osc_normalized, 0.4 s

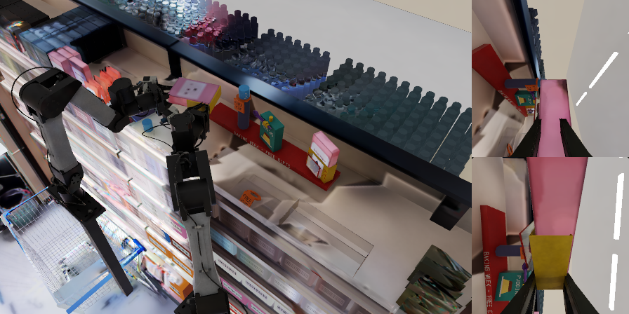R 440 126 221, 93 36 1, 0 0 100, 36. L 440 253 221, 92 -38 1, -1 0 100, 21. Camera -190 -532 1023, 50 42 -75, 64 -77 0

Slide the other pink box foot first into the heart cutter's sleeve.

[0.003, 0.006, -0.003, 0.002, 0.004, 0.014, 1.00, 0.003, 0.002, 0.000, 0.001, 0.003, -0.004, -0.08]
